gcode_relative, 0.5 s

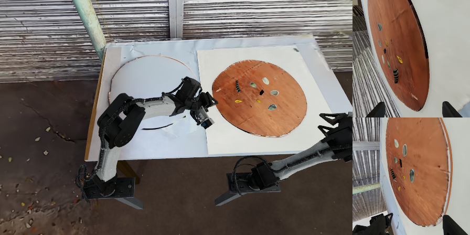R 211 -598 126, 76 40 -50, -41 -29 -86, 63. L 327 -151 89, 21 -79 -57, -10 56 -82, 63. Camera -151 24 860, 48 -1 -88, -4 -100 0

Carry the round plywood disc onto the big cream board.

T1 G91 G1 X0.0 Y-0.3 Z0.4 A-0.1 B0.0 C0.0 S63.6
T2 G91 G1 X0.2 Y0.1 Z1.2 A0.0 B0.0 C0.3 S64.2
